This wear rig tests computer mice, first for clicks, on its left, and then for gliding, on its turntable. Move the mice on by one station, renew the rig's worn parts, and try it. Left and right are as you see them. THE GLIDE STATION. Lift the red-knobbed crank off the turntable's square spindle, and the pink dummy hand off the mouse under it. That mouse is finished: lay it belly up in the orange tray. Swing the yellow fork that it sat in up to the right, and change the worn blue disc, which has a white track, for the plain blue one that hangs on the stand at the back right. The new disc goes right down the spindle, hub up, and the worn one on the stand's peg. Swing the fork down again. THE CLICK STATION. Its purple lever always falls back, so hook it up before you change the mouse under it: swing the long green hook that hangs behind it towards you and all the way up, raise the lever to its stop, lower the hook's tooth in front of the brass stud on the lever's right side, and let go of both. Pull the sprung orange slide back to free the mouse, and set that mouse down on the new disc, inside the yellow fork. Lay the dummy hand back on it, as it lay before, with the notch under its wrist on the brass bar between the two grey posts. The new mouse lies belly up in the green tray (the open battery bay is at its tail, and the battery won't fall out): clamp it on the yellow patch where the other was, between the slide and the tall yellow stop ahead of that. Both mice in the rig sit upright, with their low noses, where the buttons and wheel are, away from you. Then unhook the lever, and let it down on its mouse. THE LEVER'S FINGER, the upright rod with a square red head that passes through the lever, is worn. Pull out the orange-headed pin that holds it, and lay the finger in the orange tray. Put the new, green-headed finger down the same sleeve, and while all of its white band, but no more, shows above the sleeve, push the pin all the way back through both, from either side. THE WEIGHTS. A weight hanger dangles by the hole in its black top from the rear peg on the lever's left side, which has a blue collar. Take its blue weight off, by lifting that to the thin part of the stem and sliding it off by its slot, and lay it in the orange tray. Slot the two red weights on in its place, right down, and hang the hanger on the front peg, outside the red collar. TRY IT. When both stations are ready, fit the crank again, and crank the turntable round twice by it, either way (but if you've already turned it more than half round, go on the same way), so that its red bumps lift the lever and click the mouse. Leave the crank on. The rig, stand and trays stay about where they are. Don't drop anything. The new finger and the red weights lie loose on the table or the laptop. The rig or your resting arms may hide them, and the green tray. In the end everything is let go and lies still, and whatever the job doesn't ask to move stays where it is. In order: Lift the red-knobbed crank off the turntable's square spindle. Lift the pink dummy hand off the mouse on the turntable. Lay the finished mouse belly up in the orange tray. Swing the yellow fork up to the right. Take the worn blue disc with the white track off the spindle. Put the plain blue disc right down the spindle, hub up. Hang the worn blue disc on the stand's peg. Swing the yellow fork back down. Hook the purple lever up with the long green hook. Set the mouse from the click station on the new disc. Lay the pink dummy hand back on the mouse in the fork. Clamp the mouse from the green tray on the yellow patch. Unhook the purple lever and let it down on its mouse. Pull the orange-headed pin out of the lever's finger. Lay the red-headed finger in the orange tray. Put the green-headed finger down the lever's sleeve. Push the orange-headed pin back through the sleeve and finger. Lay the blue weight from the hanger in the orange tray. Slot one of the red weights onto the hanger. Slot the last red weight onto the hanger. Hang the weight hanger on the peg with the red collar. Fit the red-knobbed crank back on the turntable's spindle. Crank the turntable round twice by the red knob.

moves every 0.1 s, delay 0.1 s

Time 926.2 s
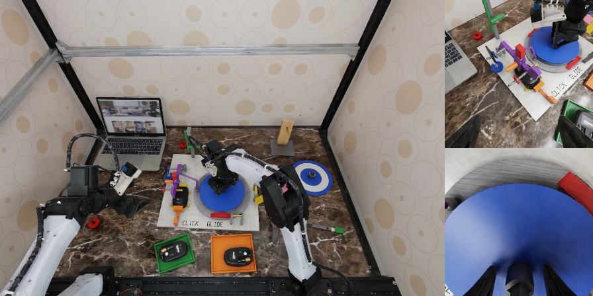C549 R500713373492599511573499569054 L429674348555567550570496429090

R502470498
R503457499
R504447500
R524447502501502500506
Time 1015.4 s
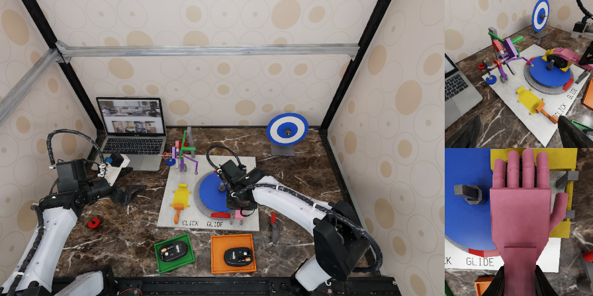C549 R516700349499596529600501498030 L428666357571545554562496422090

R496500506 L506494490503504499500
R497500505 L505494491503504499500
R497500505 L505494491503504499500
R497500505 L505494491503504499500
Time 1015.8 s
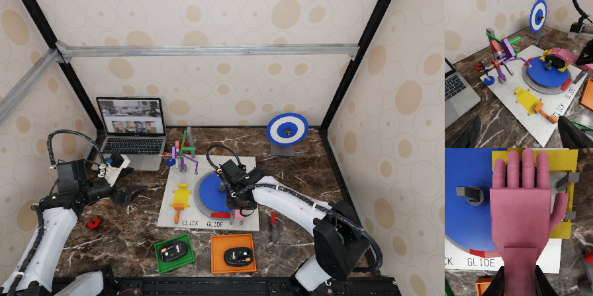C549 R515700349499595530600502498030 L429666356572545553561496421090

R497500505 L504495491503503499500
R497500505 L504495492503503499500
R497500505 L504495492503503499500
R497500504 L504494492503503499500
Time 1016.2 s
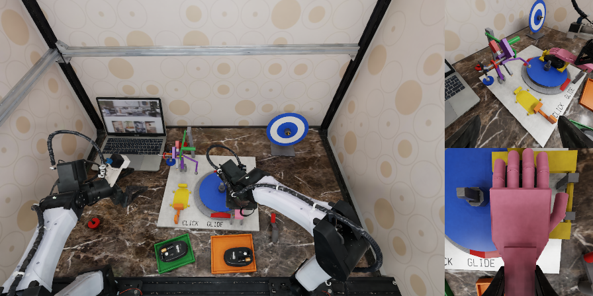C549 R515700350499595530600502498030 L429666356572545553561496421090

R497500503 L504494492503503499500
R498499502 L504494492503503500500
R498499502 L504494492503503500500
R499499502 L504493492503503500500
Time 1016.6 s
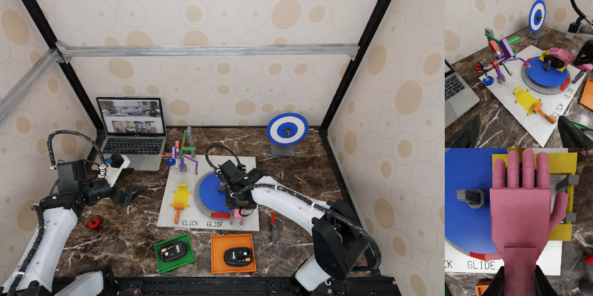C549 R515700350500595531600501497030 L429666356572545553561495421090

R499499502 L504494492503503500500
R498499501 L504493492503503500500
R499499501 L504493492503503499500
R499499501 L504493492503503499500
R499499501 L504493493503503500500
R499499501 L503493493503503500500
R499499501 L503493493503502500500
R499499501 L503493493503502499500
R497500501500500501490 L503493493503502499500
R496501501499499501490 L503493493503502499500
R496501501 L504493493503503500500
R497500500 L503493493503502500500
R497499500 L503494493503502500500
R497499500 L503494493503502499500
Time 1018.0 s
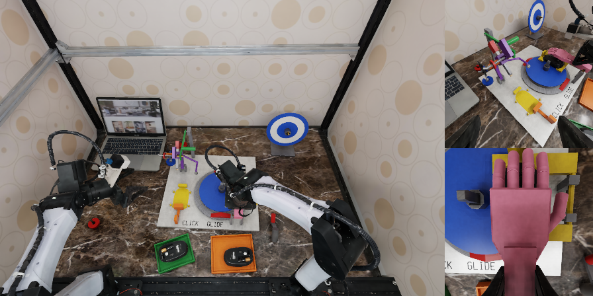C549 R515700350500595531600501497030 L429666356572544553561496421090

R497499500 L503495494502502499500
R497499500 L503496494502502499500
R497500500 L503495495
R497500500 L503496495
R497499500 L502496495
R497499501 L502496495
R497499500 L503496495
R497499500 L503496495
R497499500 L503496495
R497499500 L502496495
R497499500 L502495495
R497499500 L502495495
R497499500 L503496495
R498499500 L503495495
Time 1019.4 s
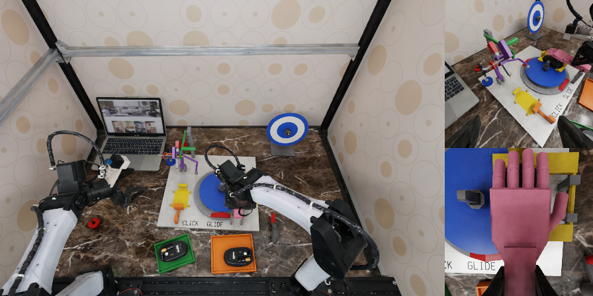C549 R515700350500595531600501497030 L429665355573544553560496420090

L502496495
L502495495
L502495495
L503495495
L503496495
L503495495
L502495495
R500502501499500499490 L502496495
R500505501 L502495495
R500508500498500498490 L503495495
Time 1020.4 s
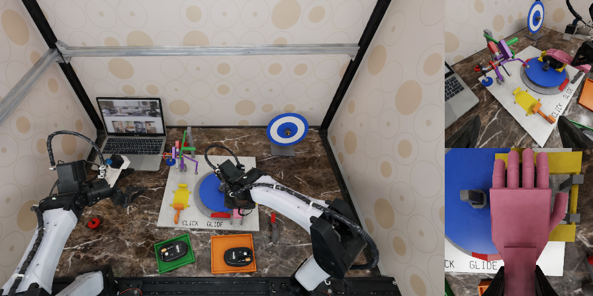C549 R514700351499595530600502497030 L429665355573544553560496420090

R501511499497500497490 L503495495
R501512499497500497490 L502496495
R501512499497500497490 L502496495
R500508499 L502495495
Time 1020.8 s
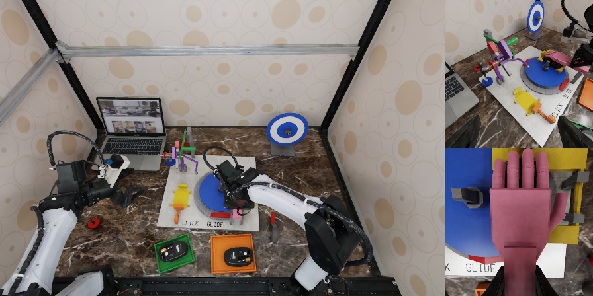C549 R514703351501596528600500497030 L429665355573544553560496420090

R500505500 L503495495
R501503500 L503495495
R501503500 L502496495
R501503500 L502495495
R501503500 L502496495
R501502500 L503495495
R501502500 L503496495
R501502500 L502496495
R501502500 L502496495
R501503500 L502495495
R501502500 L503496495
R501502500 L503496495
R501502500 L503495495
R501502500 L502495495
R501502500 L502496495
R501502500 L502495495
R501502500 L502496495
R501502500 L503496495
R501502500 L503495495
R501502500 L503495495
R501502500 L502495495
R501502500 L502496495
L502496495
R501502500 L502495495
R501502500500500499532 L502496495
R501502500500500499532 L503496495
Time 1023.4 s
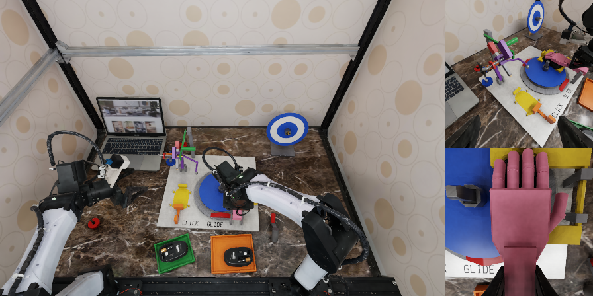C549 R514704350502596527600499498032 L429665355573544553560496420090

R501502500500500499528 L503496495
R502499498 L503496495
R503497497 L502495495
R503497497 L502496495
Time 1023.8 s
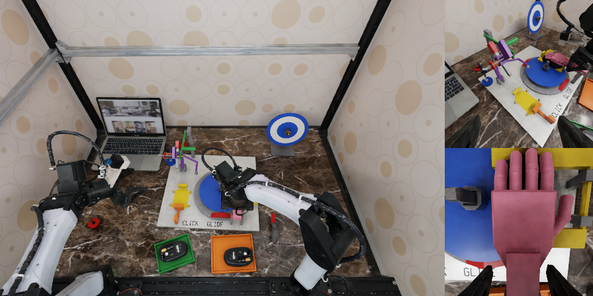C549 R513705351502596527600499498061 L429665355573544553560496420090

R503497497 L502495495
R503483497 L502496495
R503468497 L502495495
R499462494500495499523 L503495495
R496463489499491499523 L503495495
R491477479498482497512 L503496495
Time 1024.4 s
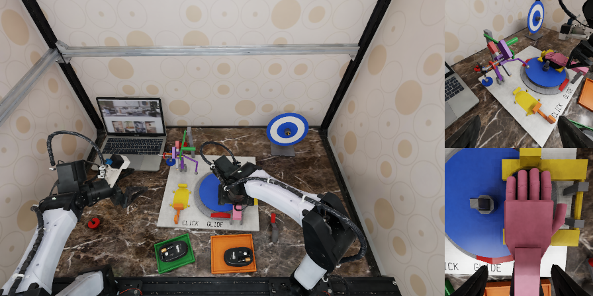C549 R511698353501596528600500499078 L429665355573544553560496420090

R486487474497476497500 L502496495
R481493472498471497500 L502495495
R479494473498469498500 L502495495
R478494474498469499500 L502495495
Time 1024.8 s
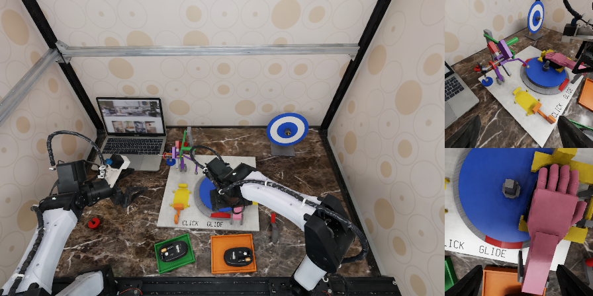C549 R506696348498596527598496522084 L429665355573544553560496420090

R477495475497469500500 L502495495
R476495476497469500500 L503496495
R474495477498469501500 L503496495
R471496476498467501500 L503496495
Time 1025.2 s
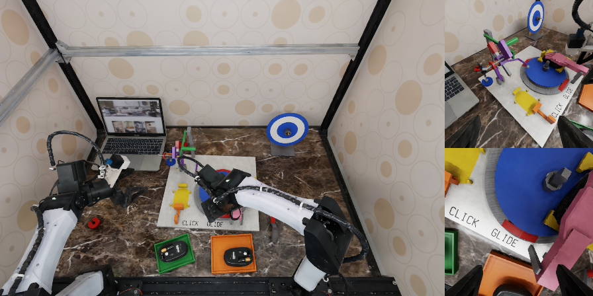C549 R500696342492597524587494550084 L429665355573544553560496420090

R468499475497465500500 L502495495
R464500472497461499500 L502496495
R461500470497457499500 L502495495
R460500467496454499500 L502495495
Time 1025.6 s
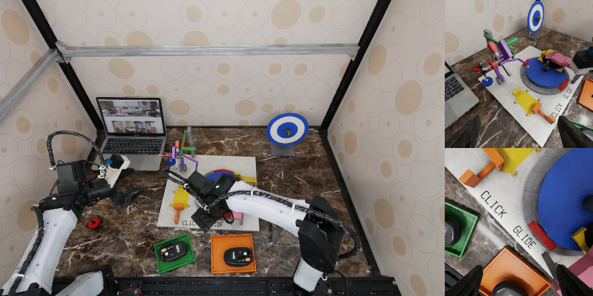C549 R490696336487597520564493576084 L429665355573544553560496420090

R460499466496453499500 L502495495
R461500465496452499500 L503495495
R463500463495451498500 L503496495
R467501462495452497500 L503496495
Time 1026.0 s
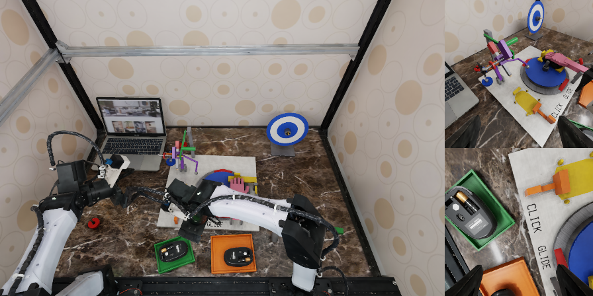C549 R476697329480597512524493597084 L429665355573544553560496420090

R469501463495454497500 L502496495
R477506466495460497500 L502496495
R483511470495465497500 L502495495
R493526478495476497500 L502496495
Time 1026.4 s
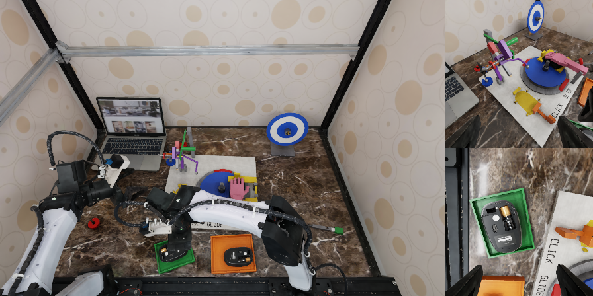C549 R463700321479598502478494597084 L429665355573544553560496420090

R498539483495485497500 L502495495
R501531488495492499500 L502496495
R503520489495495499500 L503495495
R500506490495497501500 L503495495
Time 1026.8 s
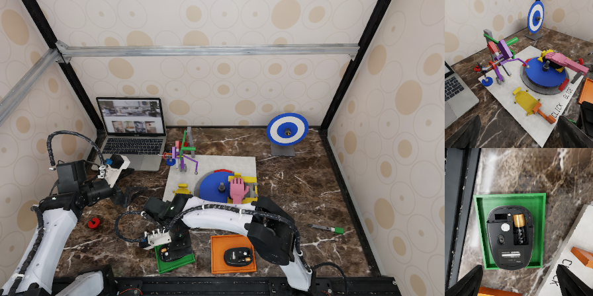C549 R462708320483598499468495595084 L429665355573544553560496420090

R500500490495498501500 L503495495
R502500489495498500500 L502495495
R504501489495499499500 L502495495
R504501489495499499500 L502495495
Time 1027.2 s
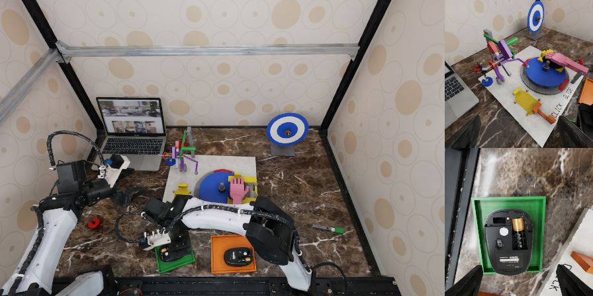C549 R461709320481598499467494594084 L429665355573544553560496420090

R504501489495499499500 L502495495
R504501489495499499500 L502495495
R504500489495499499500 L503496495
R505501490495499499500 L503497496
R505501492496499498500 L502497496
R506501493497499498500 L501497496
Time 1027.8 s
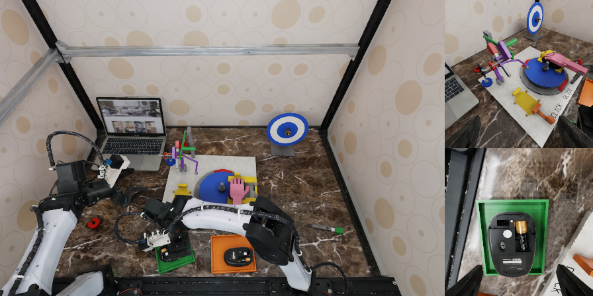C549 R461709319480598497466496594084 L430665355573543553560496420090

R506500494498499498500 L501497496
R505500495 L502497496
R505501495 L502497496
R505500495 L502497496
R505500495 L502498496
R505500495 L502498496
R506501495 L501498496
R506501496 L501497496
R505500496 L502497496
R504500496 L502497496
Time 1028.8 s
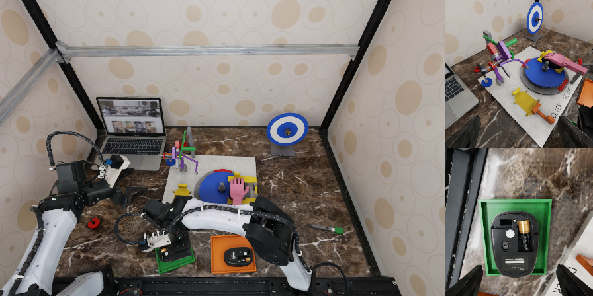C549 R461709318481598497466497594084 L430665355573543553560496420090

R504500496 L502497496
R504500496 L501497496
R504508497498500500500 L502498496
R504514497497501501500 L501497496
R504517497497501502500 L502498496
R500510500498501503500 L501497496
R497507502498502504500 L502497496
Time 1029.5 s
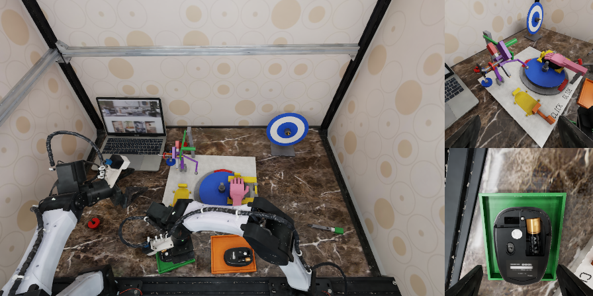C549 R464714317483598494466499594084 L430665355573543553560496420090

R496505502499502505500 L502497496
R498507501498502504500 L502497496
R500508501498502503500 L501498496
R498505503499502504500 L501497497
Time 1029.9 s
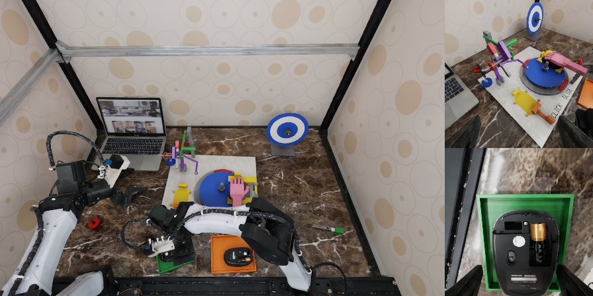C549 R463717316481598494466499594084 L430665355573543553560496420090

R498506503499502504500 L502498496
R499504503499502503500 L502497496
R499501503499502502500 L501497496
R499499503499502502500 L501497497
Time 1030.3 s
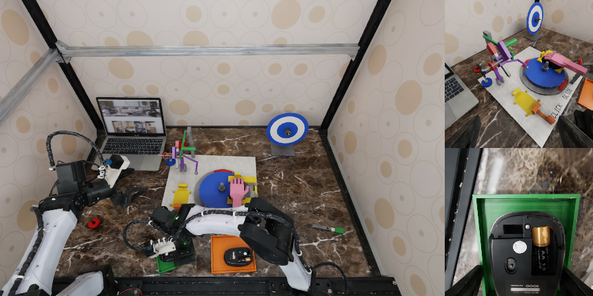C549 R463719316479598493466499594084 L430665355573543553560496420090

R500499503 L502498496
R500499503 L502498496
R501499503 L502498496
R501499502 L501497497
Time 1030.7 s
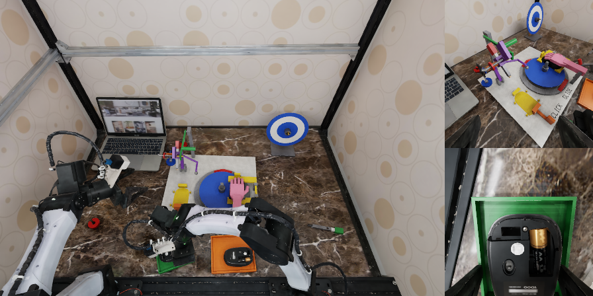C549 R462719316478597494466498594084 L430665355573543553560496420090

R501500502 L501497497
R501500502 L501497497
R501500502 L502498496
R502500502 L502497496
R502500502 L501498497
R502499502 L501499497
R502499502 L501499497
R502499502 L501499497
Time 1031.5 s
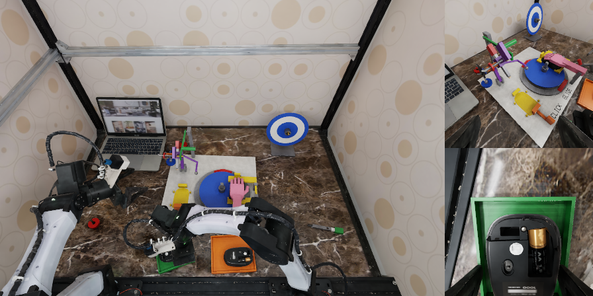C549 R462719316477597493466499594084 L430665355573543553560497420090

R502499502 L501499497
R502499502 L501499497
R501499501 L502499497
L501499497
L501499497
L501500498
L501499498
L501499498
hold
L501499498
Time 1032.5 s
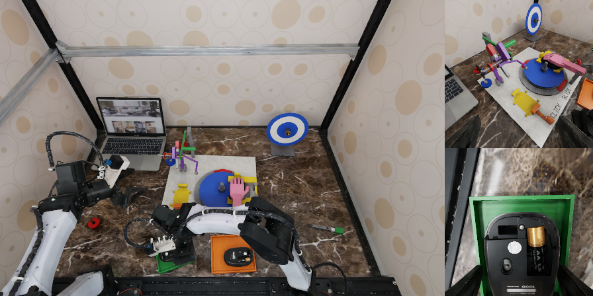C549 R462719316477597492467500594084 L430664354574543552559497420090

hold
R501499501500500500460
R501499501500500500460
R500499501500500500460
R500499501500500500460
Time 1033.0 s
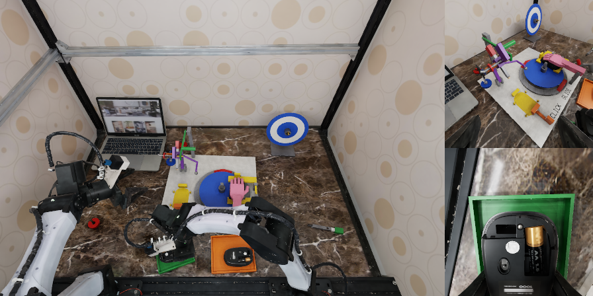C549 R463720316477597492467500595060 L430664354574543552559497419090

R500499501500500500460
R500499501500500500460
R500483501
R501468501
R502454504505499506490 L506493494491498496500
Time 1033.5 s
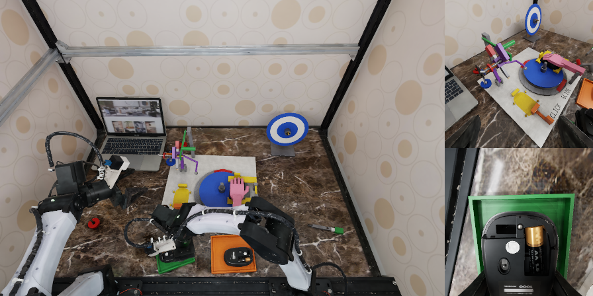C549 R463719316479597492468501595060 L430664354574543552559497419090

R502443509511498514490 L512486489482497491500
R505437514518496522490 L517476483473494486500
R508440519523495527490 L519468481468491484500
R507441524528494531490 L520469478462489482500
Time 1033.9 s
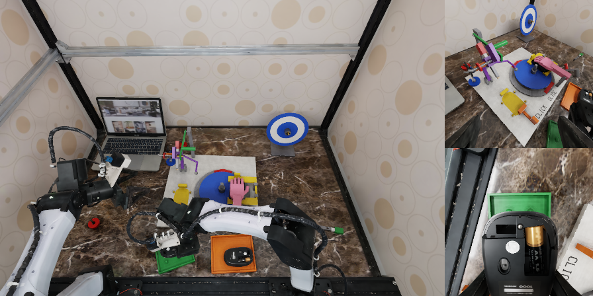C549 R466704317467594500467489594060 L435660350577544546558481421090

R503437528532493535490 L520471476457488481500
R499430531535492538490 L519472476454486481500
R497423532537492540490 L519473476453486481500
R497420532538492541490 L520474477451486481500
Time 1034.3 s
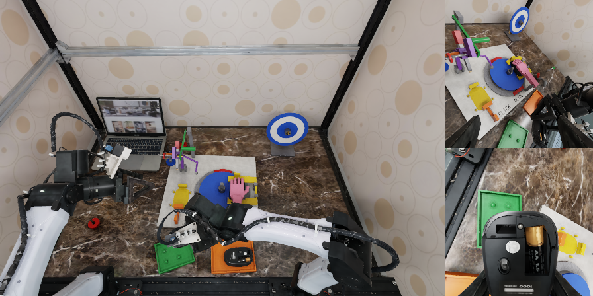C549 R473689323441579519470457585060 L443649342583543535555445437090

R498417531538493541490 L520474477451487480500
R499414529538492542490 L521472477452487480500
R500410525538491543490 L522470476452488479500
R501408521539490542490 L522468478454488480500
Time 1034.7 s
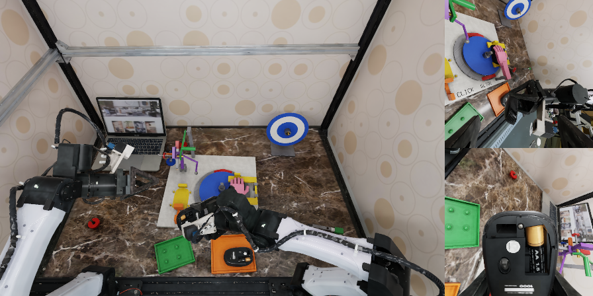C549 R477670335417541537491424564060 L451639333589539524544413478090

R503406517539489542490 L521467480457488481500
R505407512538489540490 L523472485463490483500
R507410508537490538490 L525476489470491485500
R504429500529491529490 L533486500480492489500
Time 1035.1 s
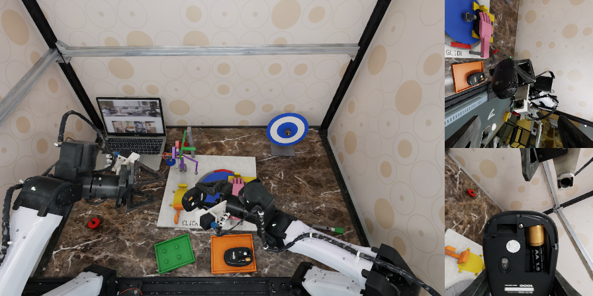C549 R479653342408506539513411543060 L458633326593534517532406513090

R501449494521493520490 L540499511488492493500
R501463490514495513490 L529503519494491497500
R501473493510497509490 L515499524498489498500
R501481496507499506490 L503492524501489498500
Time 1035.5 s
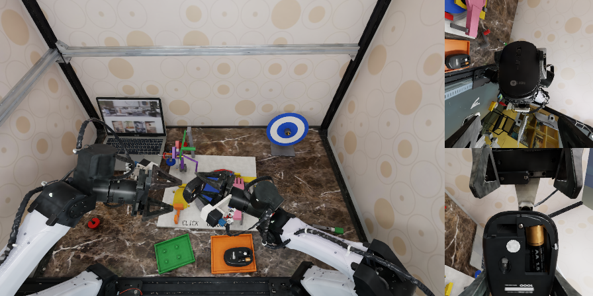C549 R479642342407485532525408530060 L469633322595530510527407527090

R500484497506500505490 L501493518502492499500
R500485498505500505490 L500496515502494500500
R501485499505500505490 L500497514502494500500
R501485499505500505490 L500497513502494500500
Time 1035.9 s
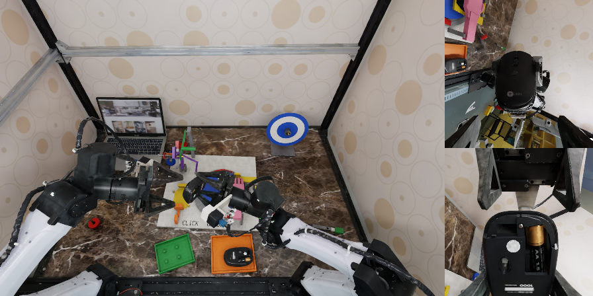C549 R479641342406484531526408529060 L470632324595529514525407528090

R501486499505500505490 L500496513502495500500
R501486499505501505490 L500497512502495500500
R501487499504501504490 L500497512502495500500
R500487499504501504490 L500497512502495500500
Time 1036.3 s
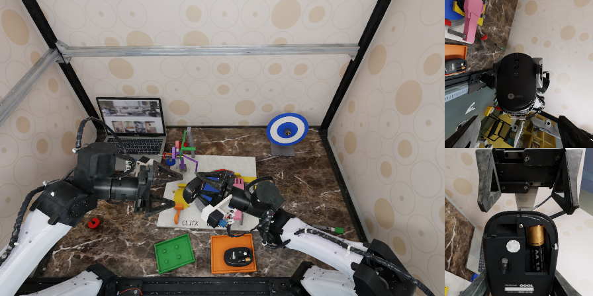C549 R479640341406483531526408529060 L470632325595529514525407528090

R501487499504500504490 L500497512502495500500
R501487500504501504490 L500497512502495500500
R501487500504501504490 L500497512502495500500
R500487499504500504490 L500497510502496500500
R501487500504501504490 L500497508501497500500
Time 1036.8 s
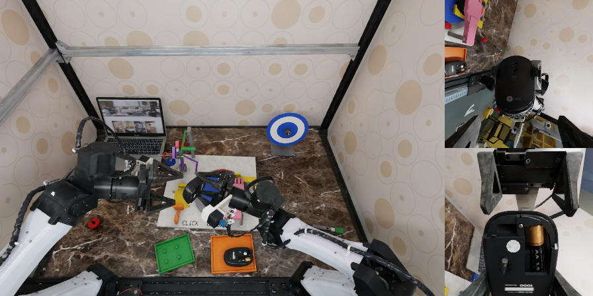C549 R479640341406483531526408529060 L470632326594529516524407528090

R501487499504501504490 L500497505
R500487499504500504490 L499497503
R501487500504501504490 L499496502
R501487500504501504490 L499496501
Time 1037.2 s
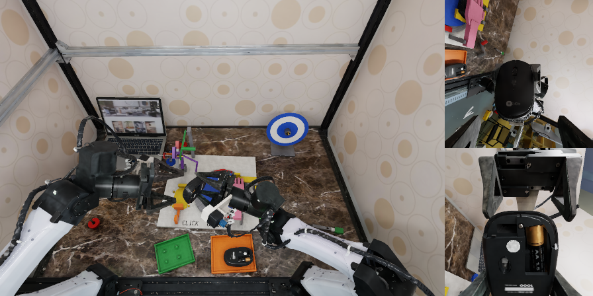C549 R479640341406483531526408529060 L470633327594530518524407528090

R500487499504500504490 L500496501
R501487499504500504490 L500496501
R501487499504501504490 L500496501
R500487499504501504490 L500496501
R500487499504501504490 L500496500
R501487500504501504490 L504500502
R501487501504501504490 L509503503501500498500
R501487500504501504490 L514507504
R501487500504501504490 L516511504501500497500
R501487500504501504490 L516510505
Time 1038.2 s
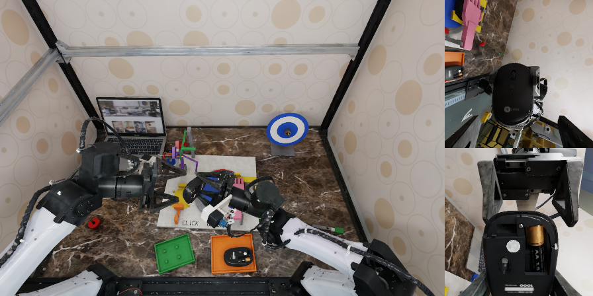C549 R479640341406483531526408529060 L472634328594529519523407527090

R501487500504501504490 L513508505501499497500
R501487500504501504490 L511504505501499498500
R501487500504501504490 L508503504
R501487500504501504490 L508503503501499499500
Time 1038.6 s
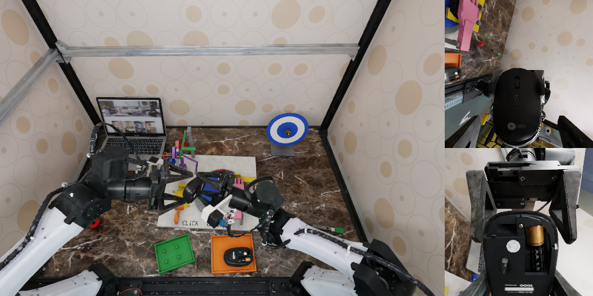C549 R479640341406483531526408528060 L476636329595527519521406527090

R501489501504501503490 L508506502
R501492501503501503490 L508508502500500499500
R500493501 L508508503
R500495501 L506506503
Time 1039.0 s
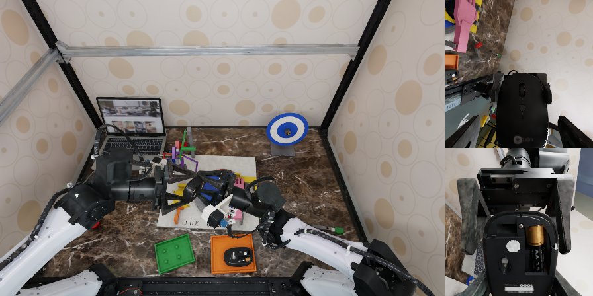C549 R479638341407480530529408526060 L478637330595526519520406526090

R500497502 L505504501
R500498502 L503502500
R499499502 L502503499500500500460
R499499502 L502503499500500500460
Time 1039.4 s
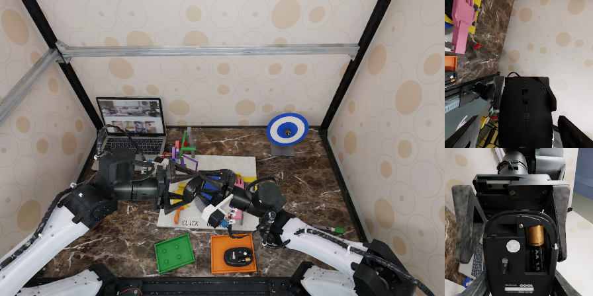C549 R479637341407479530529408525060 L479638330595525520519405526081

R499499502 L502504499500501500460
R500496503 L501507497498501501460
R500496502 L501507497498501501460
R500496502 L501507497498501501460
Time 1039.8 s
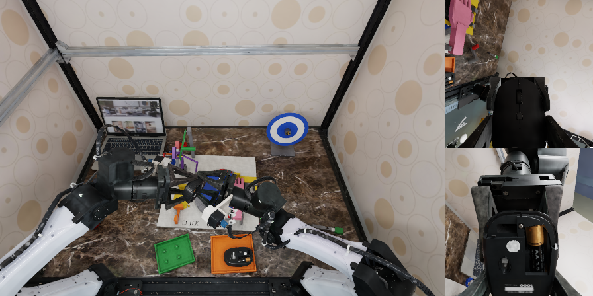C549 R479638341407479530529408526060 L479637331595524521518405525060

R500496502 L501507497
R500496503 L501507497
R501496503 L501506498
R501495503 L501506498
R501495503 L501506498
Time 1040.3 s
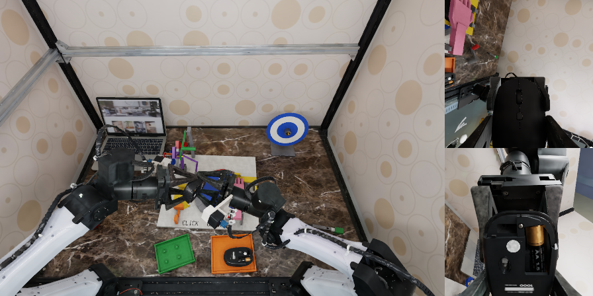C549 R479638341407480530528408526060 L479637331595524521518405525060

R500495502 L501506498
R500495502 L501506498
R500495502 L501506498
R500498501500501501490 L501506498
R500500500500500500490 L501506498
R500500500500500500527 L501506498
R499500500500500500527 L501505497
R499499500500500500524 L501505497
L500498499
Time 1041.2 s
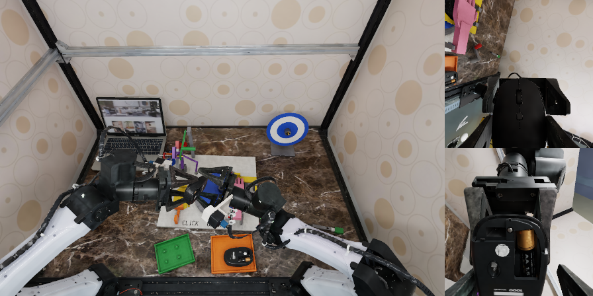C549 R479638341407479530529408525085 L479640330595526520520406527060

L499494499
L499494499
L499494499
R514504495 L499494499
R529507491 L499494499
R540511487 L495508507506499507490
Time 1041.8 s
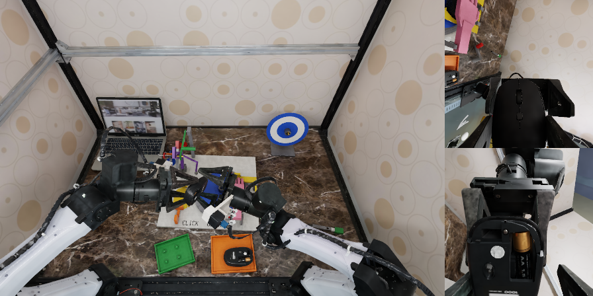C549 R480638340407479530529408525086 L479640330595526519520406528061

R544512486 L490521515511498515490
R527517503493500495460 L485536523517496524490
R511526519486500490460 L481541530521495529490
R493535543478502485474 L477543534526495533490
